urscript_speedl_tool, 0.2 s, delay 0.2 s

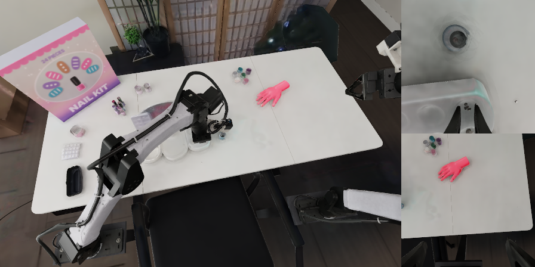R 443 398 321, -7 87 48, 99 1 12, 92. L 12 673 304, 16 99 0, 14 -2 -99, 14. Camera 724, 0 90 43, 100 0 0

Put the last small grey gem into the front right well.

speedl(in_tool([0.000, 0.000, 0.000, 0.00, 0.00, 0.00]), a=5) # right
rq_move(0) # right
speedl(in_tool([0.018, 0.046, -0.131, -0.06, 0.22, -0.01]), a=5) # left
rq_move(213) # left
